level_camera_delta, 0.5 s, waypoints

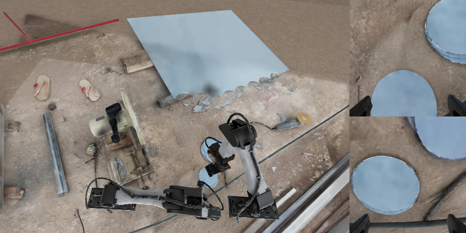R 269 1150 317, 1 100 -2, 93 0 37, 93. L 130 1168 194, -4 77 63, 97 18 -15, 92. Camera 1224, 1 85 52, 100 -2 0

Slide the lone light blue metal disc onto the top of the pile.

R499500501500500500501 L499504484503496498501
